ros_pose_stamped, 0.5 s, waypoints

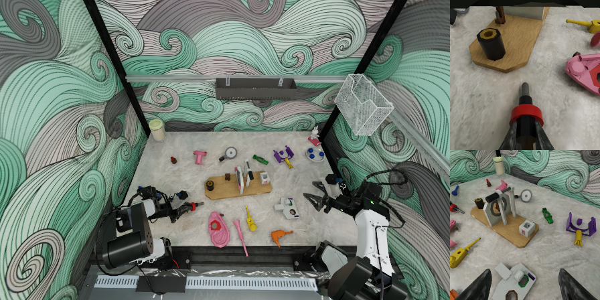R 230 -276 193, 66 66 -36, 71 -71 -1, 71. L 218 240 40, 38 -73 -56, -88 -47 1, 20. Camera -132 66 861, 65 1 -76, 1 -100 0
right_pose: {position: {x: 0.2299, y: -0.2760, z: 0.1931}, orientation: {x: -0.762, y: -0.315, z: -0.521, w: 0.219}}
right_gripper: {position: 0.0708}
left_pose: {position: {x: 0.2178, y: 0.2404, z: 0.0405}, orientation: {x: 0.759, y: -0.453, z: 0.399, w: 0.244}}
left_gripper: {position: 0.0202}

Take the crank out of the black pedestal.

right_pose: {position: {x: 0.2298, y: -0.2759, z: 0.1932}, orientation: {x: -0.762, y: -0.315, z: -0.522, w: 0.219}}
left_pose: {position: {x: 0.2178, y: 0.2386, z: 0.0433}, orientation: {x: 0.749, y: -0.452, z: 0.412, w: 0.256}}
left_gripper: {position: 0.0000}
